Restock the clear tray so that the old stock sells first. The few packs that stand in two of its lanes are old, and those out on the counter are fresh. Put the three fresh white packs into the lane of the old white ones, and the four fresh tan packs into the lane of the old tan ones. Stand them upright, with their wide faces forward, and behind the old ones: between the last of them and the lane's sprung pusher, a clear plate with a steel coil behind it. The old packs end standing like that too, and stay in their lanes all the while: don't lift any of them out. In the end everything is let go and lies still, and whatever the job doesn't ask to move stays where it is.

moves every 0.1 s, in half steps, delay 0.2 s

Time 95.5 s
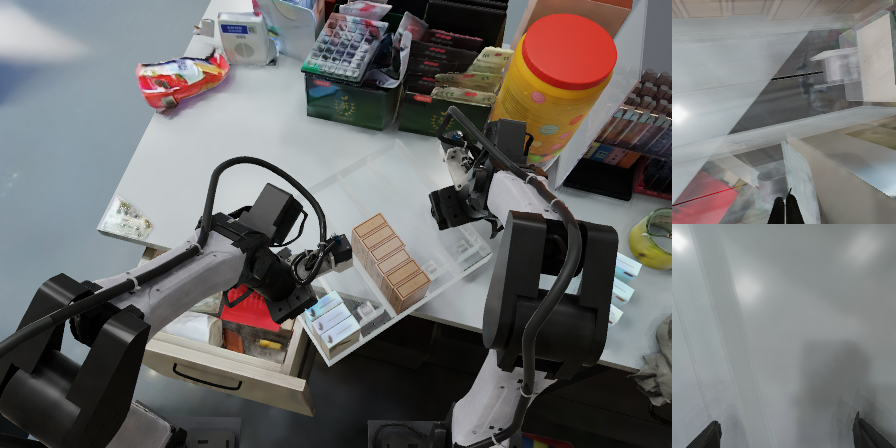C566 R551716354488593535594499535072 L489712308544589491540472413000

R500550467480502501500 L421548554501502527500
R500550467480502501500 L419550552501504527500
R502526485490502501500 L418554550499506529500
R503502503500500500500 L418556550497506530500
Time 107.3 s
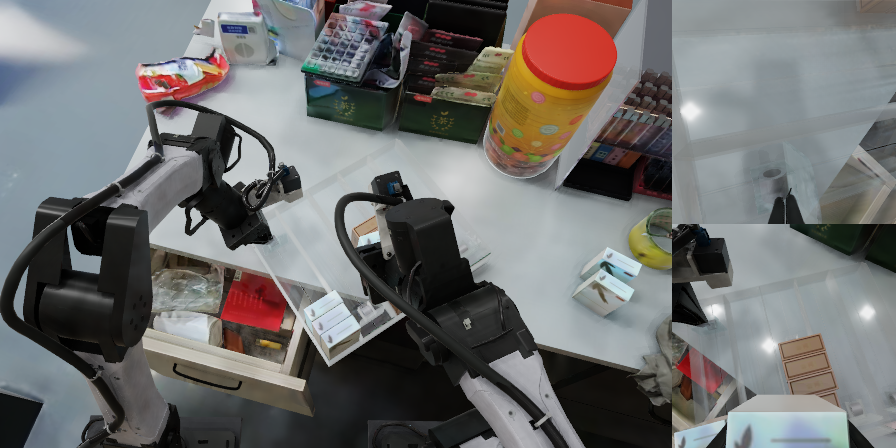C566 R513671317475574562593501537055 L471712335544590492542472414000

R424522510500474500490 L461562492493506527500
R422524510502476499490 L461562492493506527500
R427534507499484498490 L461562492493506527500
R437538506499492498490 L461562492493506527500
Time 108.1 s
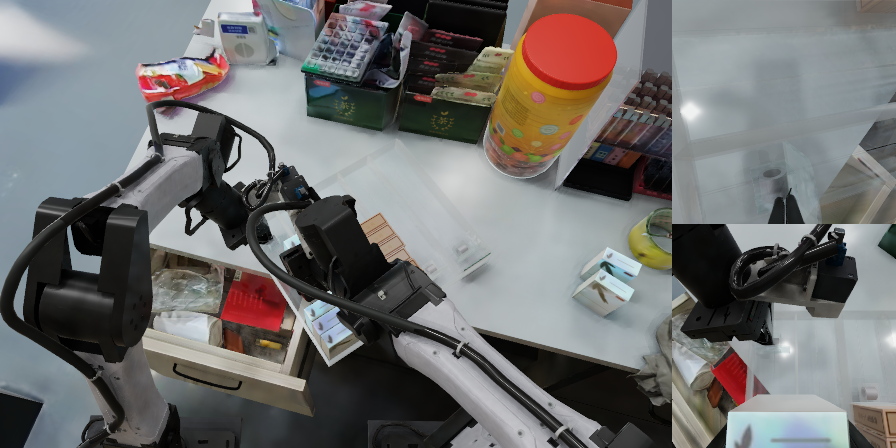C566 R488680321461573556582500557055 L471712335544590492542472414000

R493518504 L461562492493506527500
R495520503 L461562492493506527500
R494520502498502499490 L461562492493506527500
R496516501 L461562492493506527500
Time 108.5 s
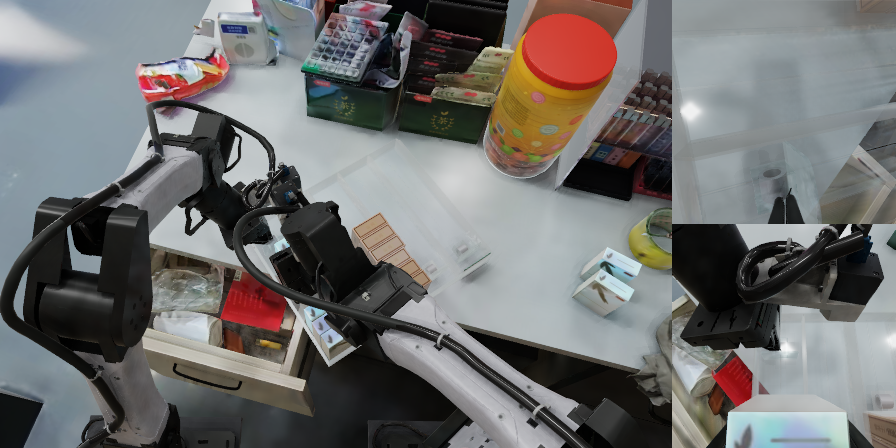C566 R485684321462573557583500556055 L471712335544590492542472414000

R495514503 L461562492493506527500
R494514502501500502490 L461562492493506527500
R496512501 L461562492493506527500
R498508501 L461562492493506527500
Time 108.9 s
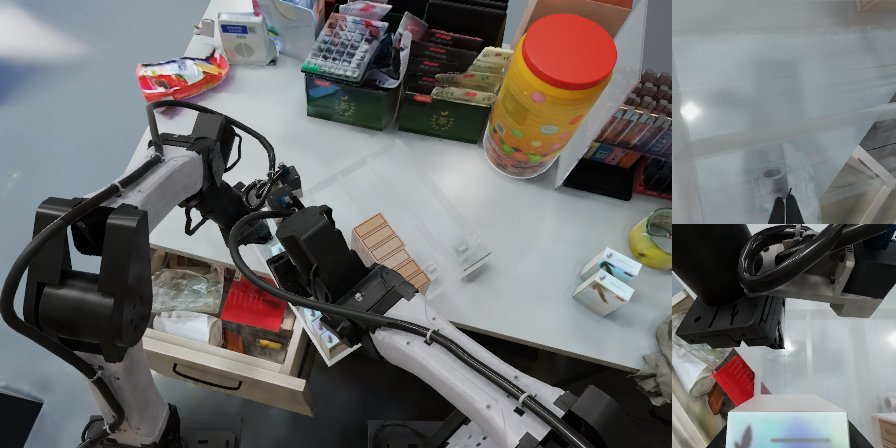C566 R484687322462573556583500556055 L471712335544590492542472414000

L461562492493506527500
L461562492493506527500
L461562492493506527500
L461562492493506527500
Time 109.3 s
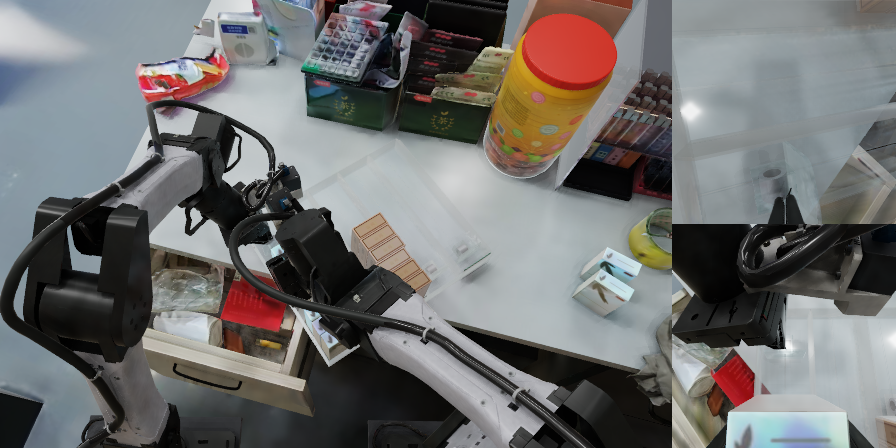C566 R483688322461573556582500557055 L471712335544590492542472414000

L461562492493506527500
L461562492493506527500
L461562492493506527500
R498504499498500499490 L461562492493506527500
R495510497 L461562492493506527500
R495510497497498497490 L461562492493506527500
R498510499 L461562492493506527500
R500512500497500497490 L461562492493506527500
R500510500 L461562492493506527500
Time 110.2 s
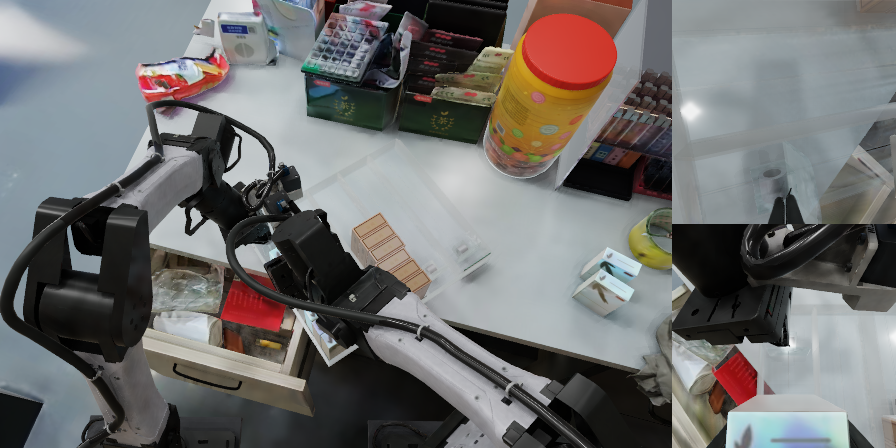C566 R482690321462575554582501557055 L471712335544590492542472414000

R500512500497500497490 L461562492493506527500
R500512500497500497490 L461562492493506527500
R502510499 L461562492494506526500
R502514499497500495490 L461562492493506527500
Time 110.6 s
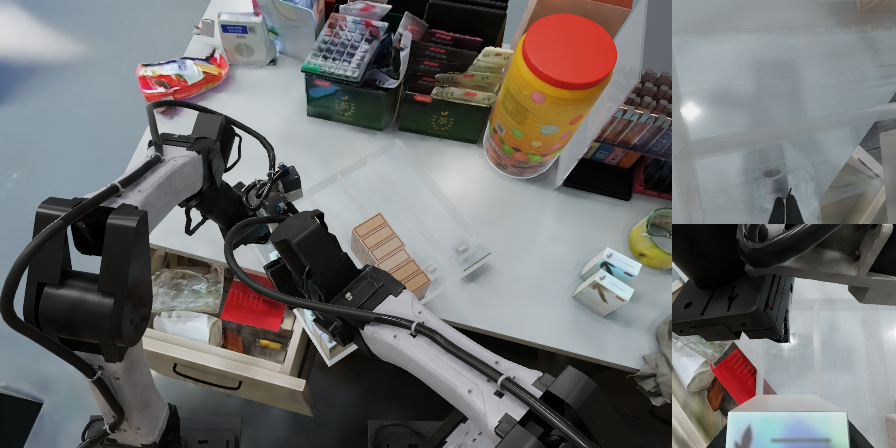C566 R482692321463576553582500557055 L471712335544590492542472414000

R501520498494500493490 L461562492493506527500
R500500500500500500490 L461562492493506527500
L461562492493506527500
L461562492493506527500
L461562492493506527500
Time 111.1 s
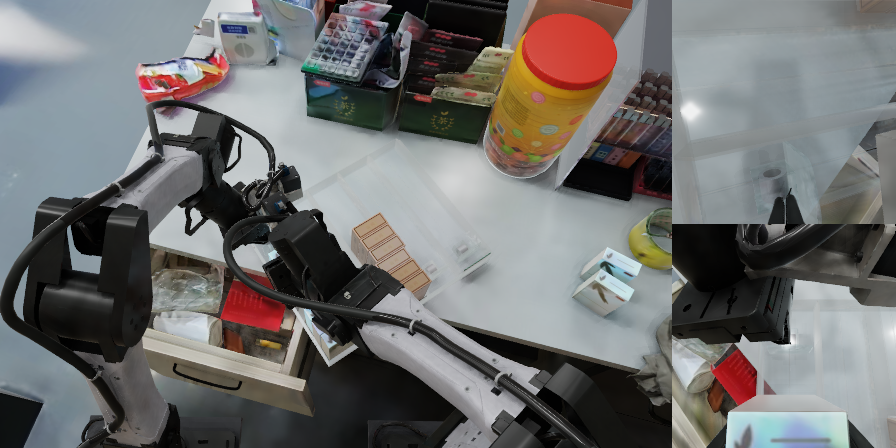C566 R482692321463576553582501557055 L471712335544590492542472414000

R504496501500500500490 L461562492493506527500
R505492503502502501490 L461562492493506527500
R508486506 L461562492493506527500
R510482508505504503490 L461562492493506527500
R510476508505504505490 L461562492493506527500
R511472510508504506490 L461562492493506527500
R511472510506504507490 L461562492493506527500
R510480508505504505490 L461562492493506527500
R508488506502504501490 L461562492493506527500
R508496506 L461562492493506527500
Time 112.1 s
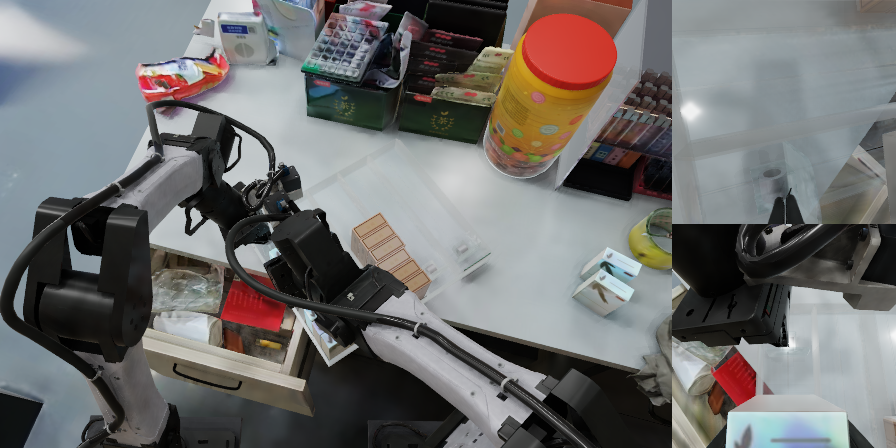C566 R482691322462575554583501556055 L471712335544590492542472414000

R508500506500502500490 L461562492493506527500
R508506506498502499490 L461562492493506527500
R508510506497502497490 L461562492493506527500
R508516506495502495490 L461562492493506527500
R505516505495502495490 L461562492493506527500
R508516506495502495490 L461562492493506527500
R506514507 L461562492493506527500
